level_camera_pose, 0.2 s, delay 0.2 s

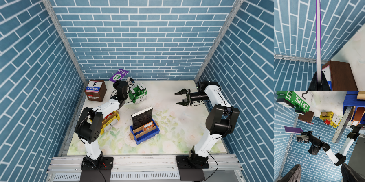R 279 640 474, -93 35 11, 1 34 -94, 64. L -143 642 640, -32 15 93, 34 94 -3, 6. Camera 895, 1 76 65, 100 -1 0
R570660369407535511501534406064 L464660410468515593534594497006

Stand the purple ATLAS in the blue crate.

R570660369407535511502534406064 L491653391522532592560570461000
